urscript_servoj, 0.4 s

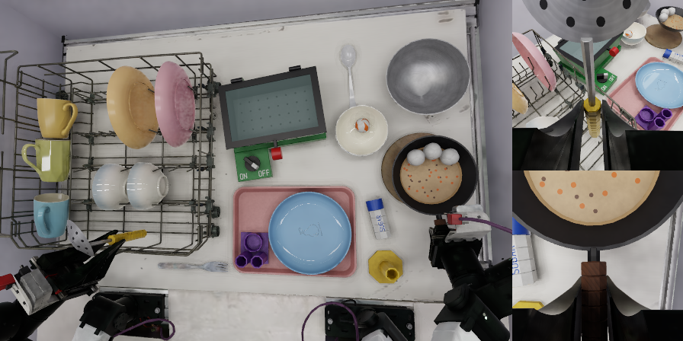R joints -50 68 34 -27 -36 -46, 218 -445 86, 70 7 -71, 10 -100 0, 19. L joints -18 34 47 -21 27 4, 215 157 331, 70 -70 -13, -71 -71 -1, 16. Camera 288 -206 876, 8 19 -98, 0 -98 -19
servoj([-0.8783, 1.1813, 0.5988, -0.4730, -0.6264, -0.8078]) # right
rq_move(201) # right
servoj([-0.3106, 0.6002, 0.8237, -0.3635, 0.4713, 0.0733]) # left
rq_move(209) # left

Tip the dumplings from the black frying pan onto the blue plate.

servoj([-0.9619, 1.1332, 0.4616, -0.2654, -0.7689, -0.7913]) # right
rq_move(255) # right
rq_move(255) # left
